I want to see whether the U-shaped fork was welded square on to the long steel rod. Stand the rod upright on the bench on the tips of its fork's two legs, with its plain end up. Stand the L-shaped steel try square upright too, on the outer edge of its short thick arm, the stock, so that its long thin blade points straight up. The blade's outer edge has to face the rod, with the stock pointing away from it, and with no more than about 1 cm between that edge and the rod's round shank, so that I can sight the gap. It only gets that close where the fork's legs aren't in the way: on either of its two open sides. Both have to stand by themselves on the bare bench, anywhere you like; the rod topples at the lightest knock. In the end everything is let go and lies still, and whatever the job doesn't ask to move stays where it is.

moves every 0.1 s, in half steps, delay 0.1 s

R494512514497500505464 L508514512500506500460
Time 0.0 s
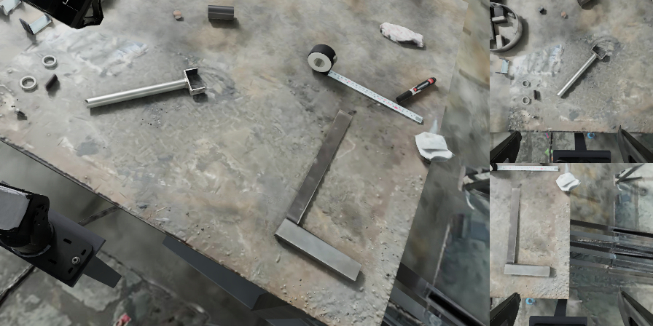C565 R606601273520588542589501455092 L454602351520590540589500454092

R488524530496500509464 L518526526499512498460
R475546552492500517483 L531552545499524496480
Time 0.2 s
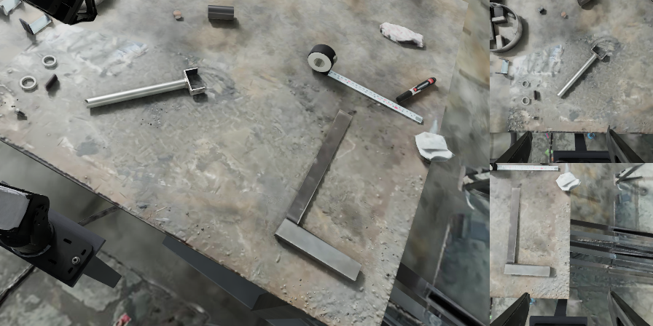C565 R606601274519589542589502455065 L455603352520589540588501453061

R466562567487500522500 L544572556498534494500
R448580576482502526500 L556596560500544492500
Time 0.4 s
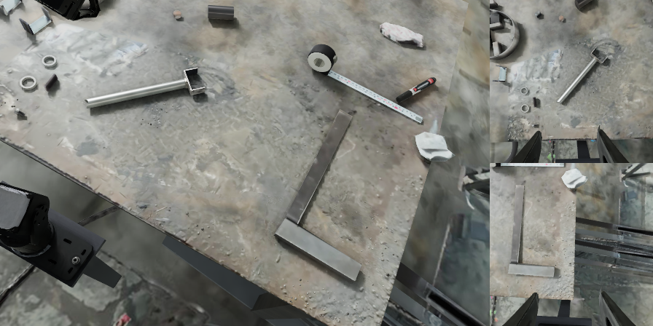C565 R604605278515590540590504457056 L457607357523589540586501449051

R437590581480504526500 L559612558499550490500
R423596577478508525500 L558624546501556487500
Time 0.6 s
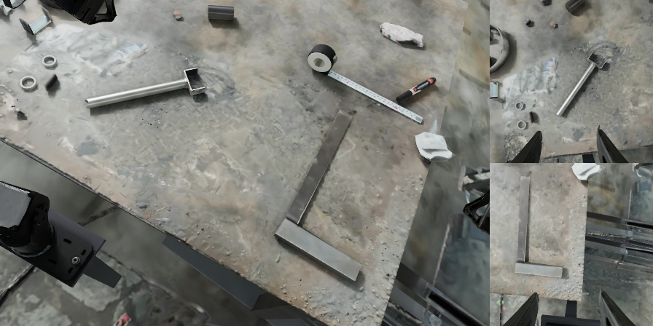C565 R601610283510593537591507458056 L460613362527588539582500443051

R418598570475510521500 L558630538502560485500
R408598558472510518500 L551632521505560482500
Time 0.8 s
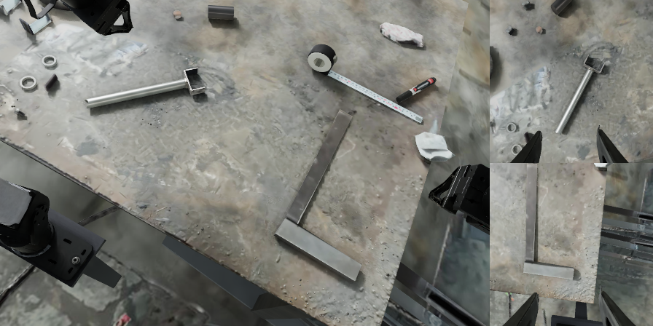C565 R592620292501596529590511459056 L466627368535587534572498431051

R406600550471512514500 L551632511507562481500
R402600537472512510500 L542618493509556481500
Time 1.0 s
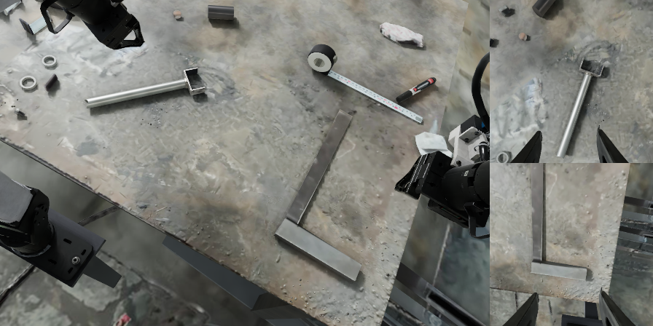C565 R584628297497598521590512458056 L470638371543585531561497421051

R400600527471512508500 L537602484509552481500
R398600515472512503500 L528572480508542483500
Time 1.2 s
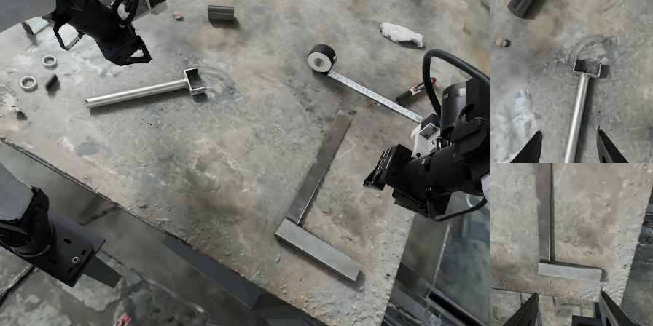C565 R577634300494599515590512457056 L472647372548583527553497415051

R400600506471512500500 L522550482508534485500
R412588497474512497500 L515524488507522488500
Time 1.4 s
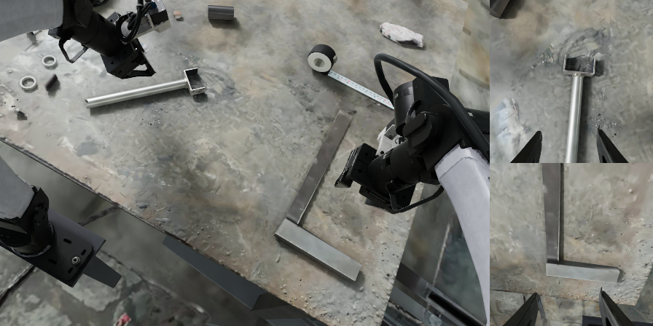C565 R566644302493600506589509456056 L474656370554581523542497409051

R425578491478512496500 L511506493504514491500
R447558489484510494500 L506498498502508491500
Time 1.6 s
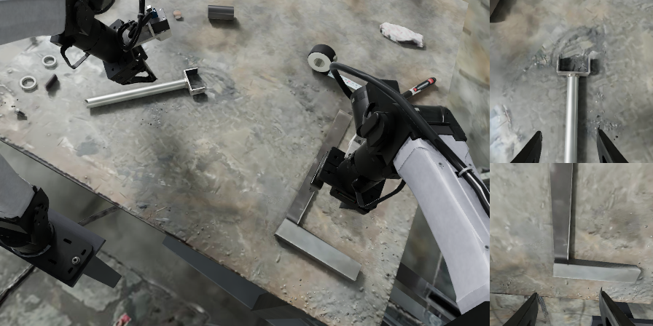C565 R558651302493600498589505454056 L475658369557580521537498407051

R462544490486508495500 L504498501502504493500
R482528495493508496500 L502498501500504494500
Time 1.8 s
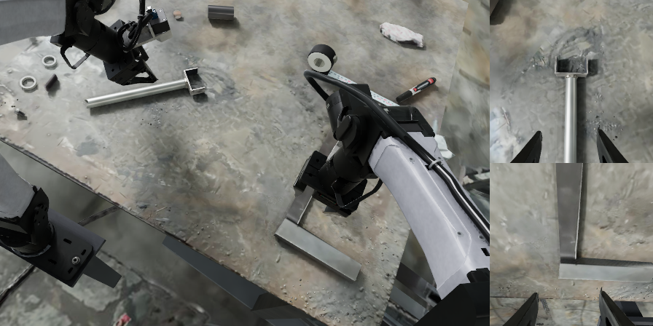C565 R554655301494600494588503453056 L475658369558579521536498407051

R493518498495506497500 L502500499500504494500
R497512497
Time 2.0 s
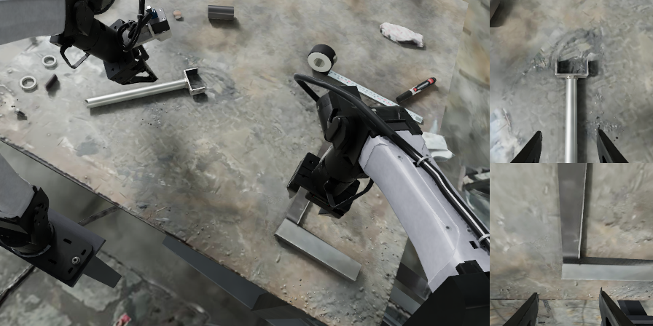C565 R552657301494600493588501452056 L476658369558579521535499406051

R499510496
R499510498
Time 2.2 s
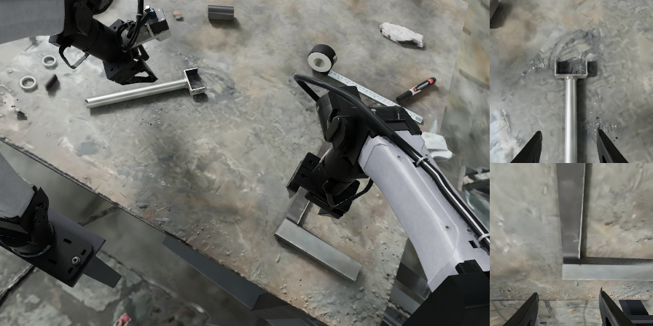C565 R552657301494600493587501450056 L476658369560578520534498406051

R498510499
R498510499
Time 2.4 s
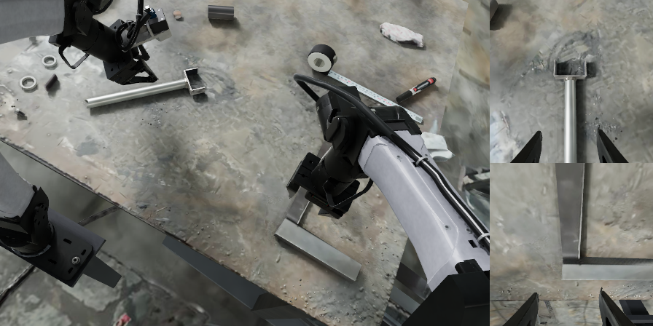C565 R552657301495600492587501450056 L476658369560577520534498406051

R498506499
hold
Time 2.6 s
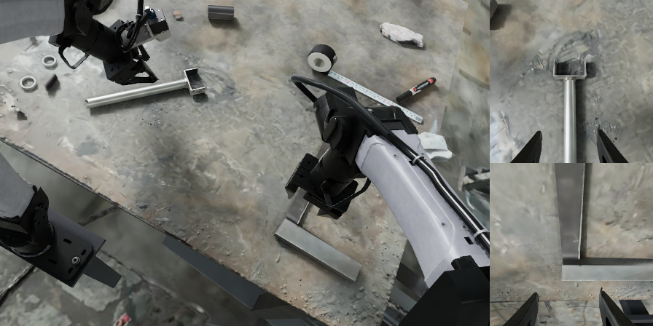C565 R552658301495600491587500450056 L476658369560577520534497406051

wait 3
R500522500 L500520500
R500542500 L498540501
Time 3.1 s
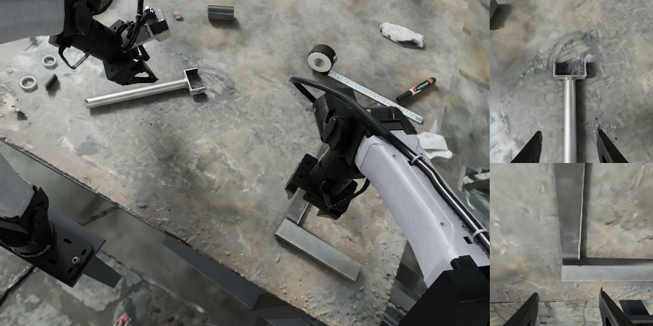C565 R552658301495600491587500450056 L476658369560577520534497406051

R501568496 L497564497
R500582494 L497578497496498501500
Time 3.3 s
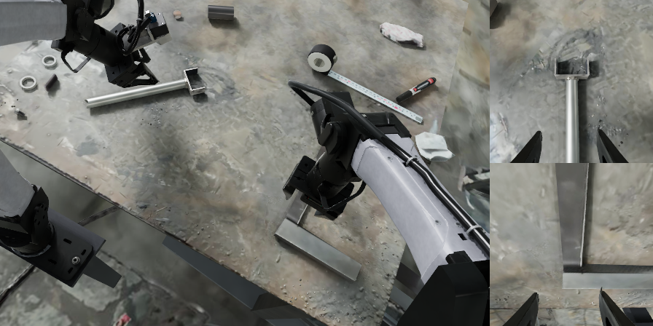C565 R552663301495600493587501450056 L476662370561577521534499406051

R500574494 L499568496
R500558494 L498554494
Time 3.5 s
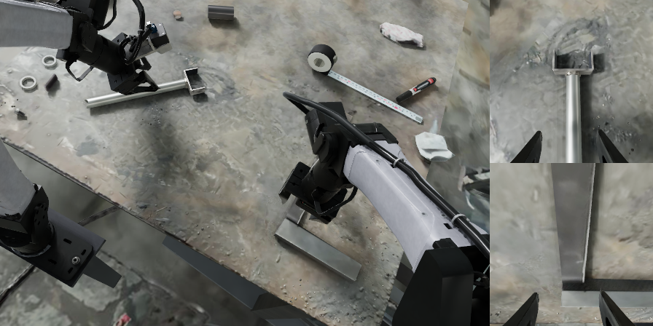C565 R552670301495600493587501450056 L476669370561577521534499406051

R501536496 L499534496
R501524498 L499522498
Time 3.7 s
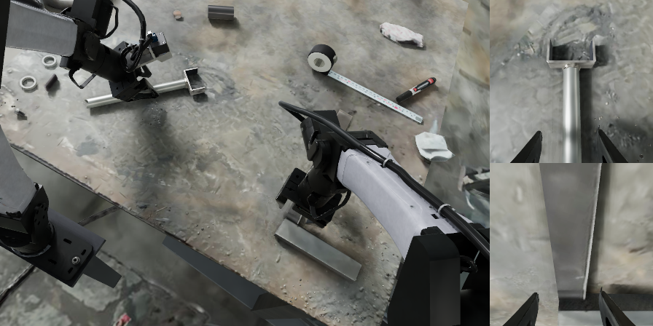C565 R552675301495600492587500450056 L476673369560577520534498406051

R499512498 L499512498
R500506500 L500506500
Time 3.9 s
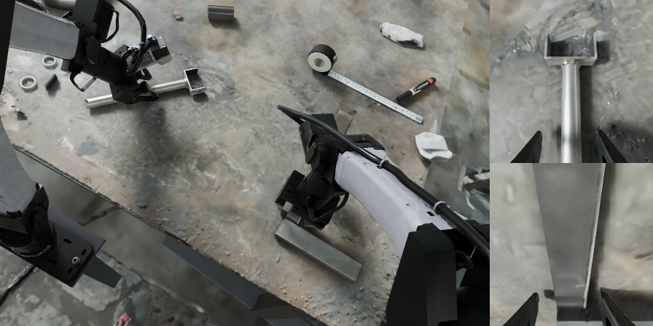C565 R552677301495600492587500450056 L476674369560577520534498406051

hold
hold
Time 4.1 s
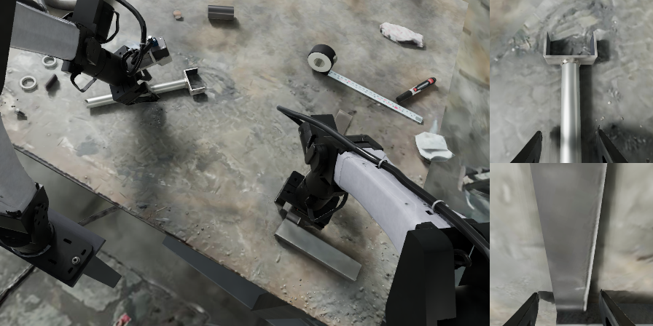C565 R552677301495600491587500450056 L476675369560577520534498406051

R500502500
R500506500
R500508500
R500500500
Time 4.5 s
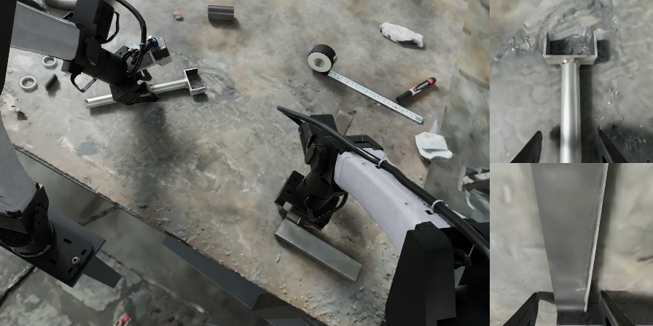C565 R552677301495600492587500450056 L476675369560577520534498406051

hold
R500498500
hold
R500498500500500500460 L500502500500498500460
R500498500500500500460 L500504500500498500460
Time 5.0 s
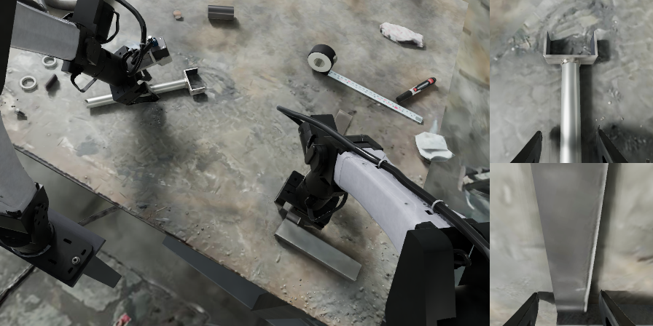C565 R552677301495600492587500450045 L476675369560577520534498406040

R500498500500500500466 L499504498499500502471
R498498501501500502470 L499504498499500502481
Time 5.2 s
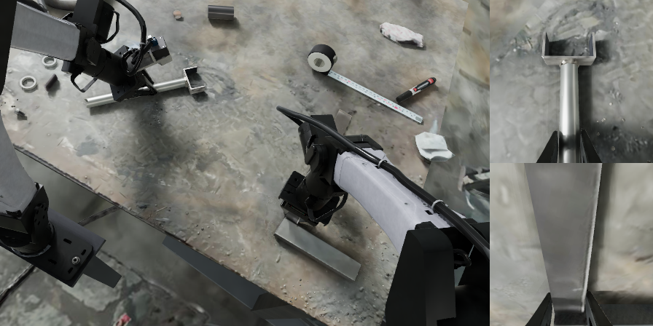C565 R552678301496600491587499450030 L476675369561577521535498406020

R498498501501500502471 L499504498499500502481
R498498501501500502470 L499504498499500502481
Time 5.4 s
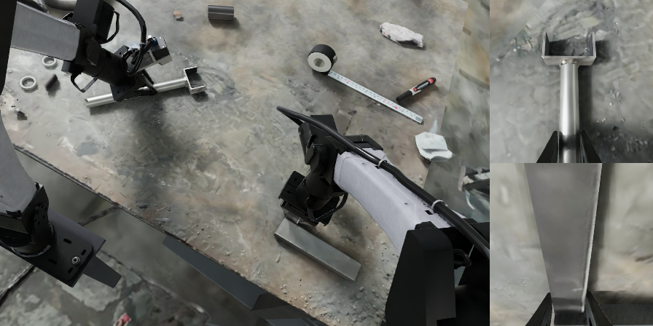C565 R552678301496600491587499450030 L476675369561577521535498406020

L498504499
L498504499
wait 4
R499482502 L498482501
R498464501 L499460502
R499438504 L497422505500498500490
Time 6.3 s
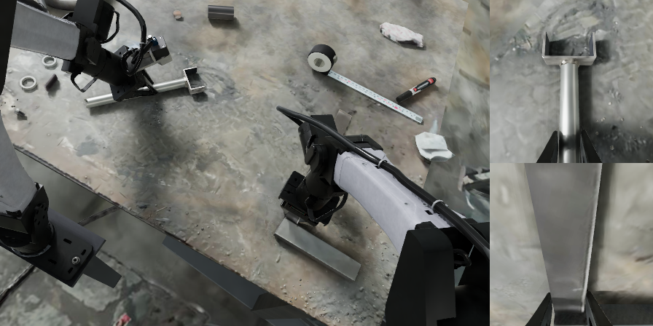C565 R552677301496600491587499450030 L476675368560578519535496406020

R498410507 L497386511503494497490
R496386522510496499490 L495366528497480490490
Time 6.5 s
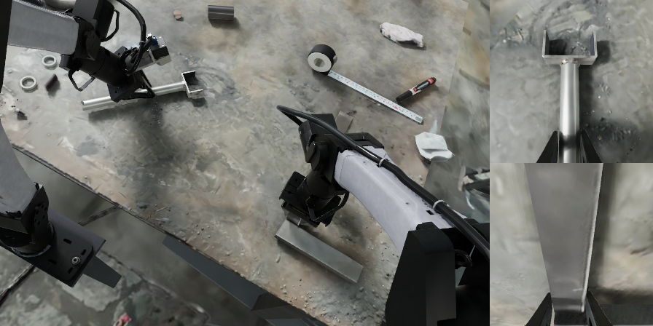C565 R552675299496599487587497450030 L474673365558581513536489407020

R492370538518492499490 L497354549491466484490
R484366571531476492490 L494362555484454478490
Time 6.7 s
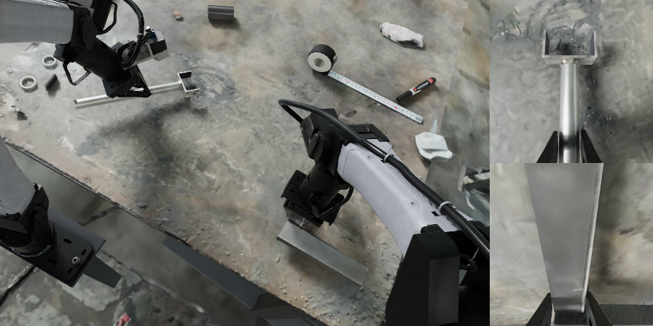C565 R552670298496599484587496451030 L473667364555583509540483410020

R477370589538462488490 L490376548477446475490
R468386604542450480490 L490386540472444474490
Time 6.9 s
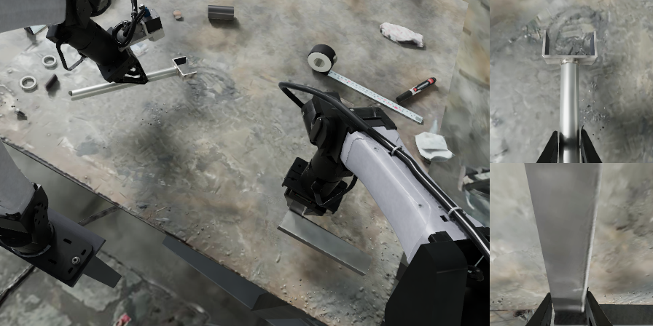C565 R549662303497599488589498455030 L471661366555583508551475418020

R467408608541448474490 L493390537468442473490
R464434611540448471490 L495394536467442472490
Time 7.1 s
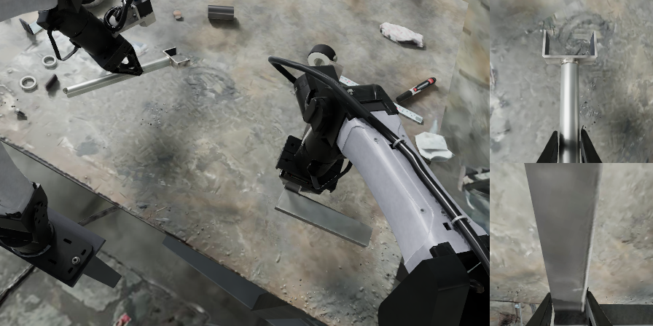C565 R545653311499600500594501466030 L469656368554584507562466430020

R462448612541450468490 L495402535465442470490
R457450615547454468490 L494414531461442471490
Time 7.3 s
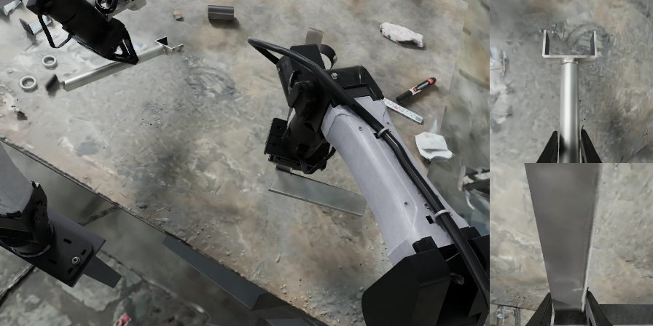C565 R540651319504600508598498479030 L467650369555583506571457444020

R449446626554458469490 L495418528461442471490
R442446628558464470490 L495420528462440473490
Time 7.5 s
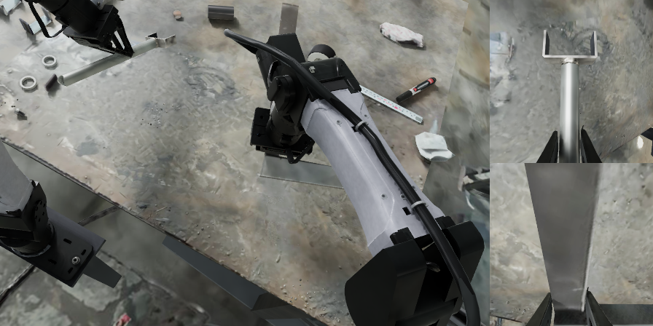C565 R536650325506599516599496488030 L465648369556583504576451458020

R437450627561468471490 L495422528462440473490
R431456620565474472490 L495428526460440474490
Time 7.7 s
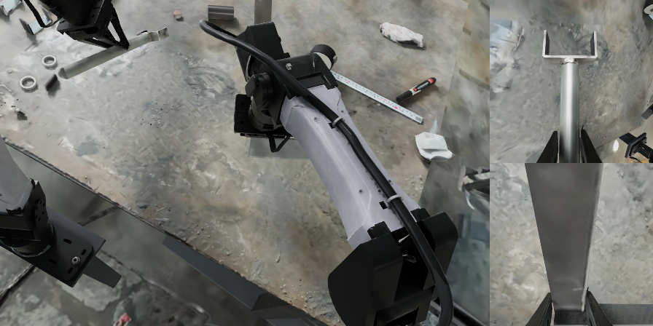C565 R527650338507594534600493500030 L463644371557582501581444481020

R430456614567478473490 L495432526460440474490
R426456603568484477490 L492436525460440474490
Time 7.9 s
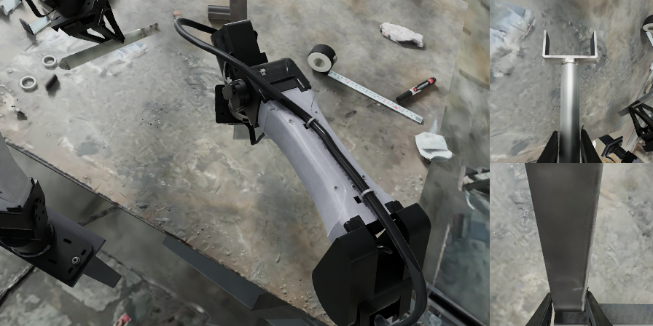C565 R519650347505587549599490507030 L461642371559581499581441501020

R429466590565490478490 L492438525460440476490
R435480572561498481490 L492444525460440476490
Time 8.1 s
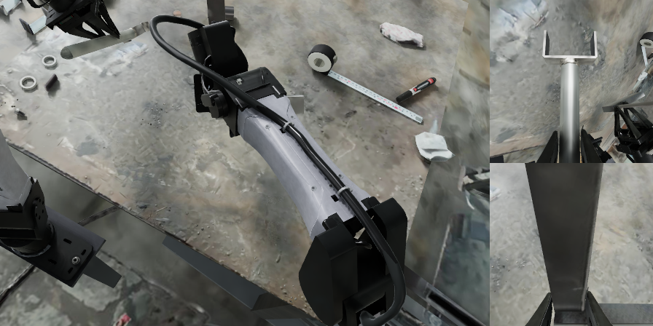C565 R509649357502575566599488510030 L459640372560580497578442521020

R436488563562502485490 L492448525458438476490
R439486550561506490490 L492452523456438477490
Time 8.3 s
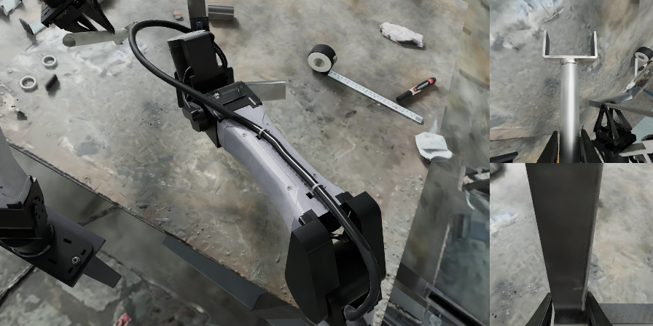C565 R501650363499563577599487511030 L457639372562578496573445540020

R441480541561510494490 L492456523456438477490
R445472527560514500490 L492458523456438477490
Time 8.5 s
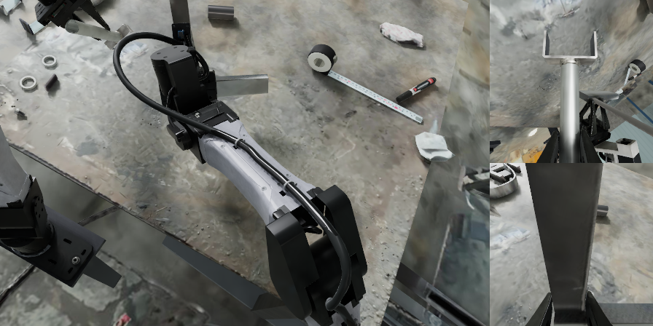C565 R493653367497550587599488510030 L455639373564577494565451558020

R451468518559516505490 L491462521456438477490
R462474504552518509490 L489464522456440477490
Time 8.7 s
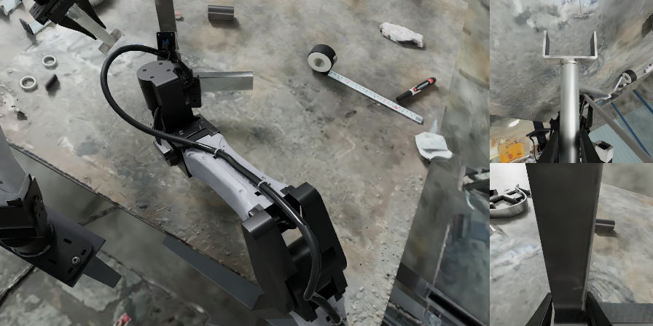C565 R486654370496534594599491508030 L453639373566575493554459573020

R472482497546518510490 L489466522455440479490
R489498497535518507490 L490468523457440479490
